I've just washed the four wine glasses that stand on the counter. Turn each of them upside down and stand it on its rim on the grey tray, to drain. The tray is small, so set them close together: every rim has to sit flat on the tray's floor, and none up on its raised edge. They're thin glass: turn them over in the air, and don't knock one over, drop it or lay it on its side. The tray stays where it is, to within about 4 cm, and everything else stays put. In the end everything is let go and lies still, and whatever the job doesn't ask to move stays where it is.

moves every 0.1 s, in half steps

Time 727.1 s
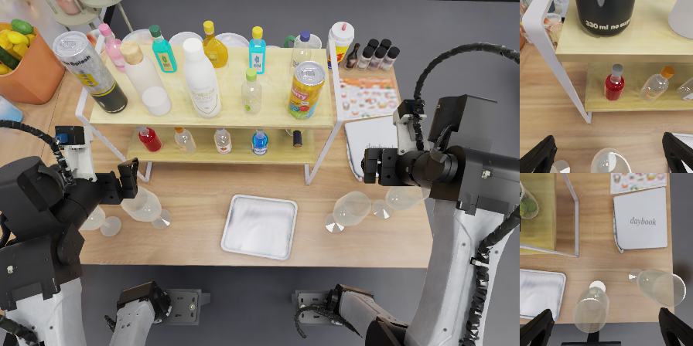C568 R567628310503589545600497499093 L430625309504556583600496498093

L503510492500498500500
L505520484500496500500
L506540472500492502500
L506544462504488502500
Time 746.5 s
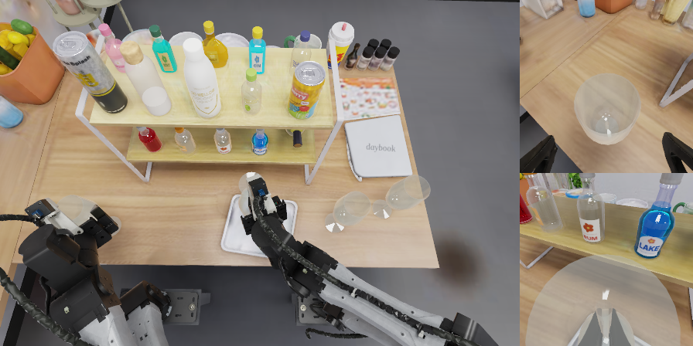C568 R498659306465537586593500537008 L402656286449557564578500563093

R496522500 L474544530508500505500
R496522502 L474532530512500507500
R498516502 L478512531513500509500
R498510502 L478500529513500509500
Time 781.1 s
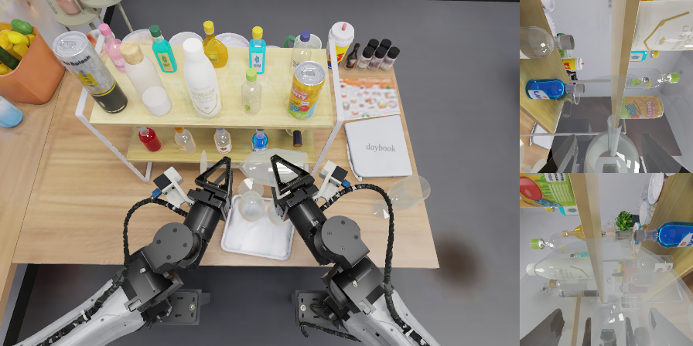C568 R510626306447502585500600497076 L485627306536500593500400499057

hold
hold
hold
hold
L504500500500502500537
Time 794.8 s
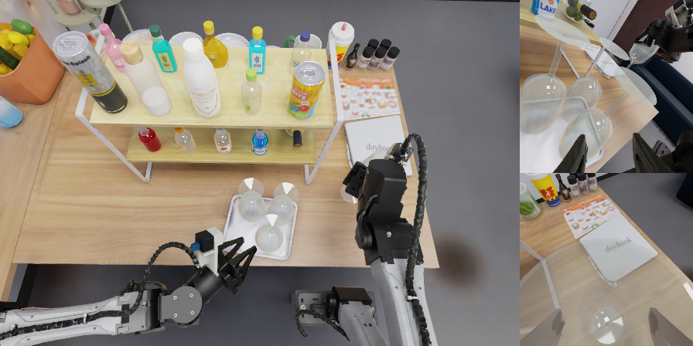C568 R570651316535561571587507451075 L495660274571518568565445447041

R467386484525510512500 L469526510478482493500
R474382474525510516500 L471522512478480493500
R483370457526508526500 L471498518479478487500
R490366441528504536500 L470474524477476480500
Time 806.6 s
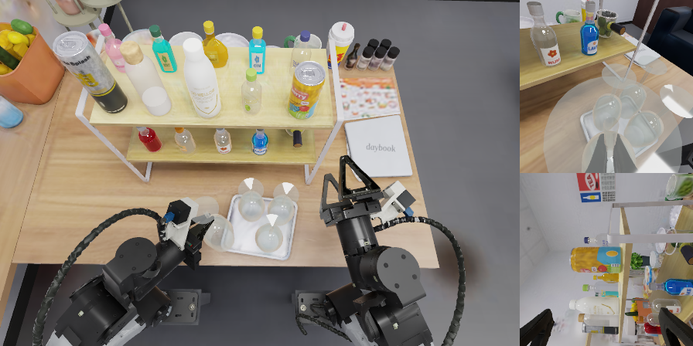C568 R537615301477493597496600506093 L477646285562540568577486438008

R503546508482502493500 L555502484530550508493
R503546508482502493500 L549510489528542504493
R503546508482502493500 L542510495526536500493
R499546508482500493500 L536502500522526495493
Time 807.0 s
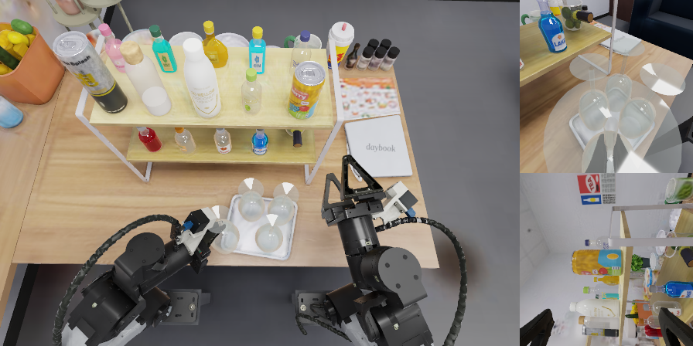C568 R538614301478493597496600506093 L482652283572541557564495423008

R497546508482500493500 L530496506520518493493
R497548508482500493500 L526490508519512491493
R497548508482500493500 L521490509517508489493
R497544508484500493500 L519492509513506489493
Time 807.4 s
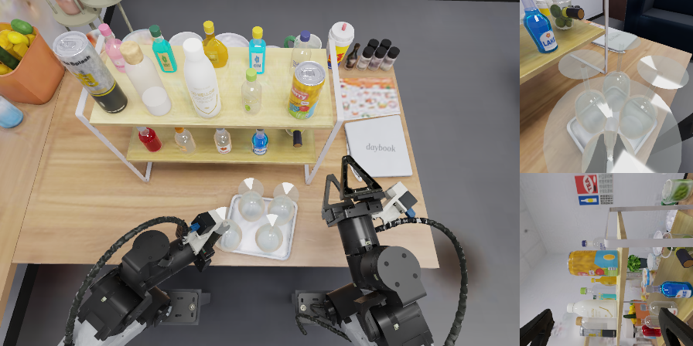C568 R539616301479496598497600504093 L484655283574540555560499420008

R497538508486500495500 L517488509513504489493
R498530506490500495500 L516488507511504489493
R498522506492500497500 L516490507511504489493
R498516506 L514492507511502489493
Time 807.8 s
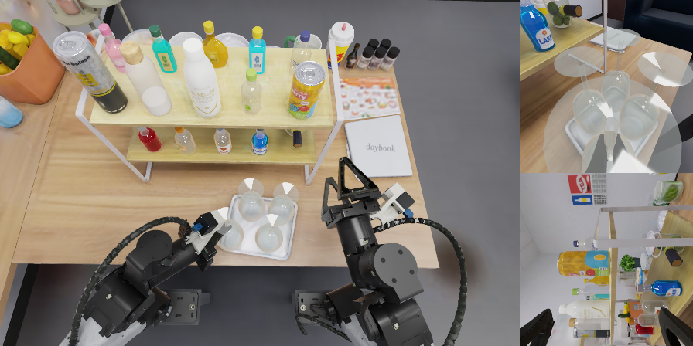C568 R538619302478500598499600500093 L485657283574540554559499420008

R500512506 L514488507511502489493
R500506504 L512482507511502489493
L509476509511500489493
L509478509511500489493
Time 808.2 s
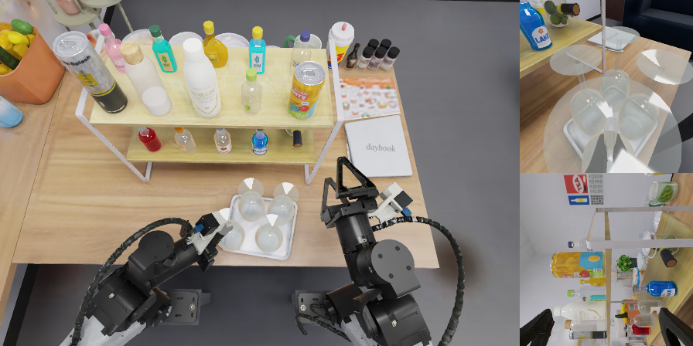C568 R538620302479502598500600498093 L485658283575539554559499419008

R500496498 L509480509511500489493
L508480507509500491493
R500496498 L506480506507500492493
L504482504504500494493
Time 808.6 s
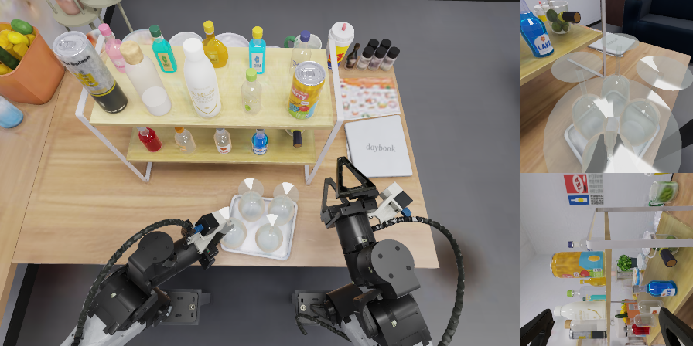C568 R538620302479502598500600498093 L486656284576535555559500419008

L502488502
L502494500
hold
hold
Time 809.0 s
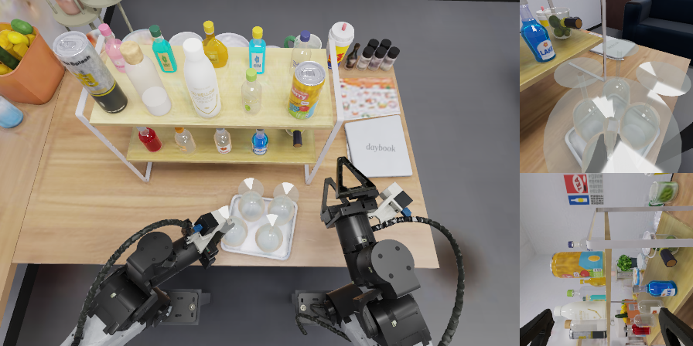C568 R538620302479502598500600498093 L486655284576534555559500419008

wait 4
L504504500
L510508503
L512516505500502500493
L511524509
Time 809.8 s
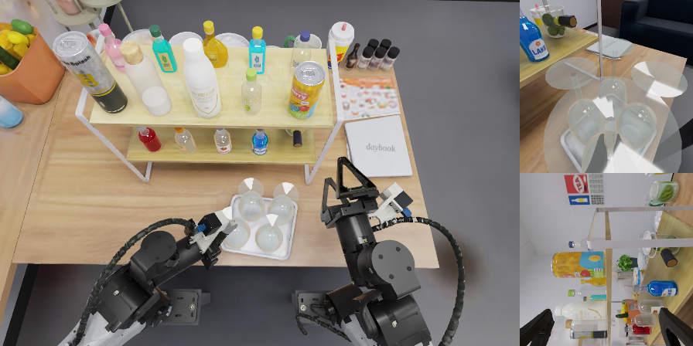C568 R538620302479502598499600498093 L488656284577534553557499418008

L505522508
L504524506
L502520506
L499522508
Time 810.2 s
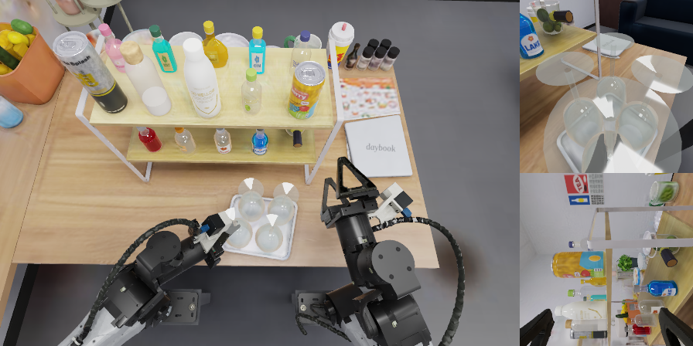C568 R538620302479502598499600498093 L489659284578534553556499417008

L497522508
L497522508
L497522508
L496520506
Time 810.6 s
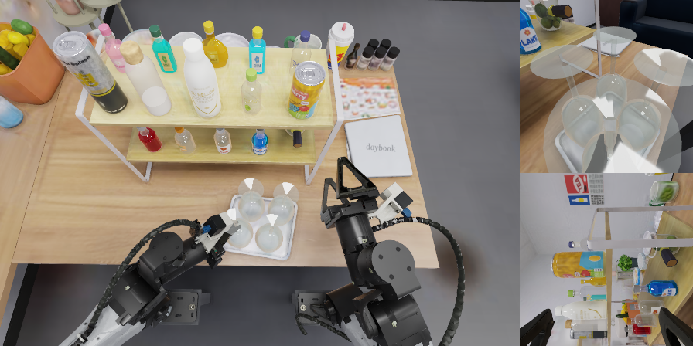C568 R538620302479502598499600498093 L490662285578534553556499417008

L496518506
L496514506
L496510506
L496510506
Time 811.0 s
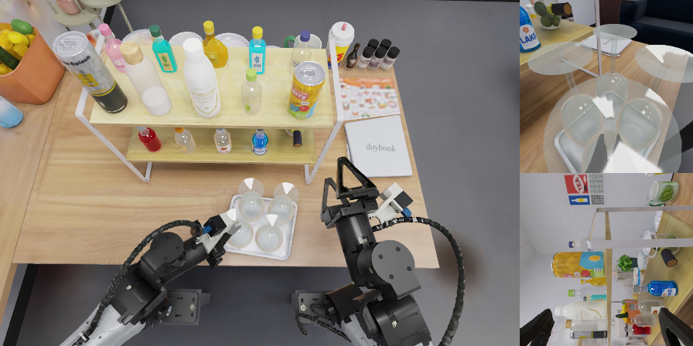C568 R538620302479502598499600498093 L490663285578533553556499417008

L496512506
L496512504
L494512504
L494510504
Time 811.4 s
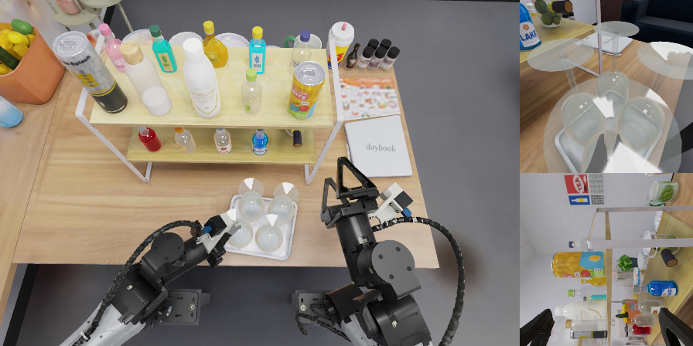C568 R538620302479502598499600498093 L490664285577534553557499418008

L496504504
hold
hold
hold
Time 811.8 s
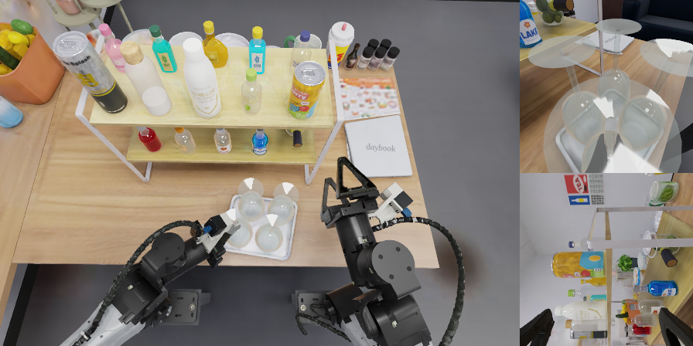C568 R538620302479502598499600498093 L489664285577534554558500418008

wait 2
L500504498500502498535
L500508498500502498535
L494514494498502500526
L487534487492502505500
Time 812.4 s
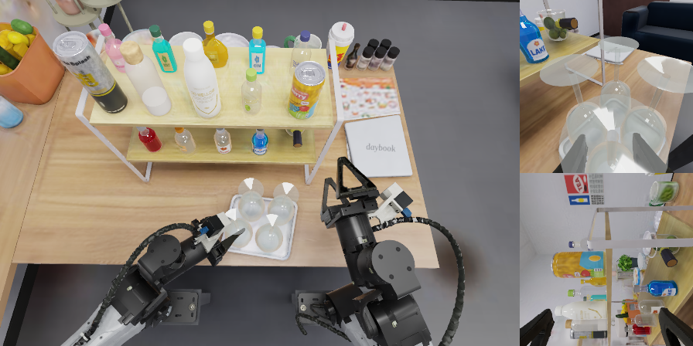C568 R538620302479502598499600498093 L489660286578527556558502418041

L475540480487502509500
L468542474485502511500
L452540471483498513500
L442538470481494515500
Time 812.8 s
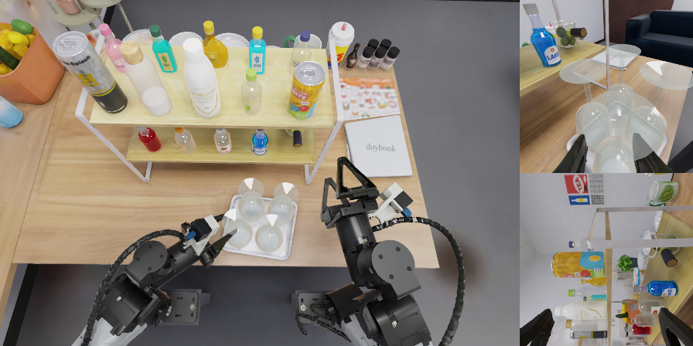C568 R538620302479502598499600498093 L484658285577522560561502421041

L429536487479482519500
L424530501475472518500
L446530498475480516500
L455518507475482514500
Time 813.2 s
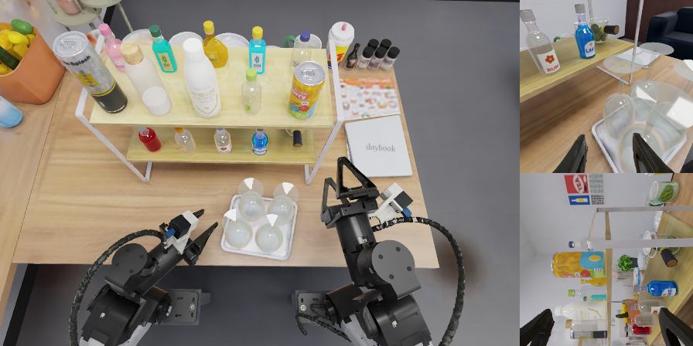C568 R538620302479502598499600498093 L473656287566525571573503431041

L459506517477480513500
L462484524479480509500
L469470520482484505500
L476472506484490505500
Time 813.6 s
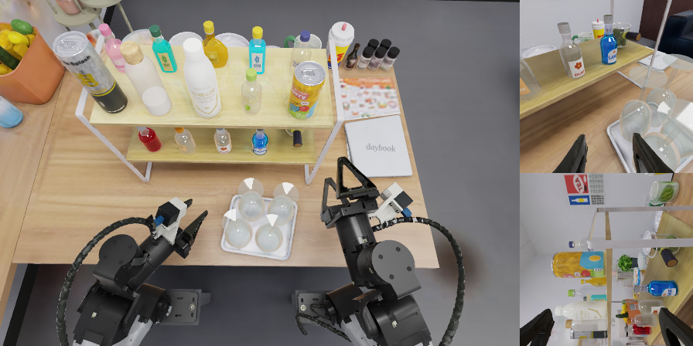C568 R538620302479502598499600498093 L468648292557526578580502440041

L478478497484494503500
L487500487482498503500
L491516483480502505500
L499530482478504505500
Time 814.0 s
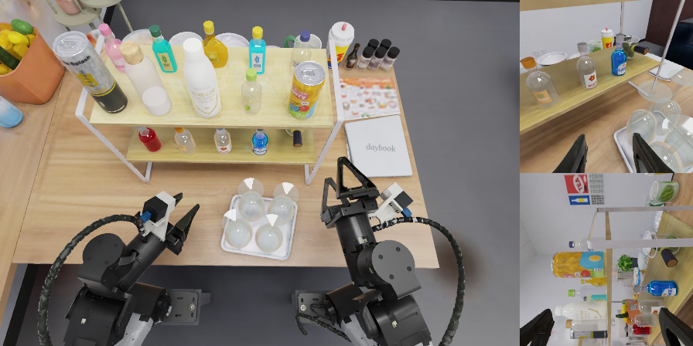C568 R538620302479502598499600498093 L465641292554524581583502444041

L501534484478504507500
L503534486480504505500
L503532486480504505500
L501532488482504505500
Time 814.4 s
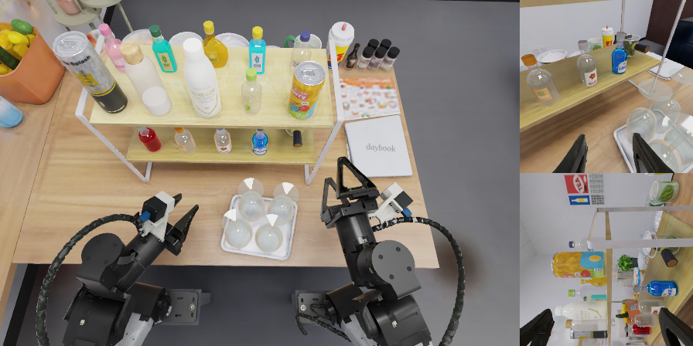C568 R538620302479502598499600498093 L465642292554526580583502444041

L503532488482504505500
L503530488484504505500
L501526490486502503500
L501518492490502503500
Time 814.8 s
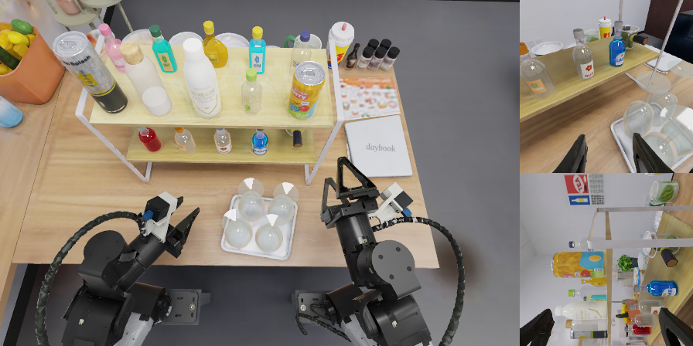C568 R538620302479502598499600498093 L465644291554531578582500443041

L500512494494502502500
L500506498
hold
hold
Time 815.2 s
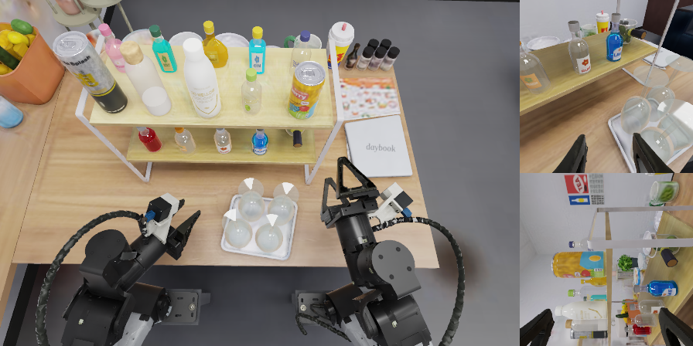C568 R538620302479502598499600498093 L465645290555533576581499442041

hold
hold
hold
hold
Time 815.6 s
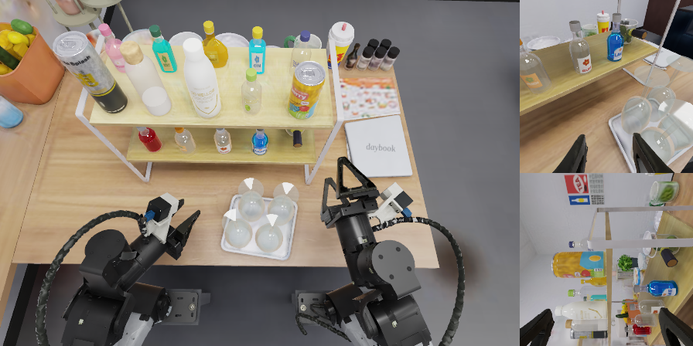C568 R538620302479502598499600498093 L465645291555533577582499442041

hold
hold
hold
hold
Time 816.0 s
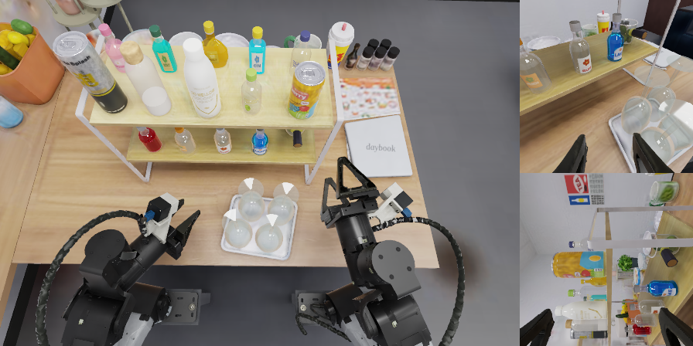C568 R538620302479502598499600498093 L465645291555533577582499442041

hold
hold
hold
hold
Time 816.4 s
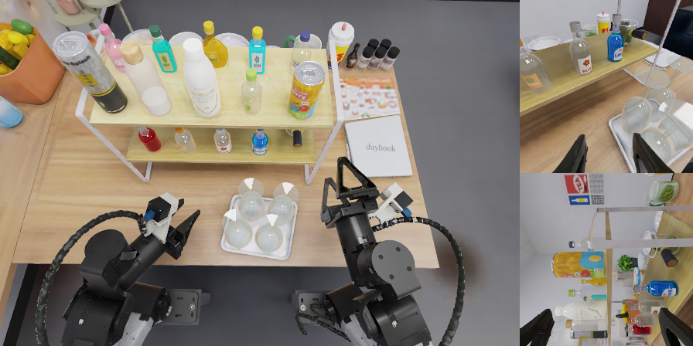C568 R538620302479502598499600498093 L465645291555533577582499442041

done
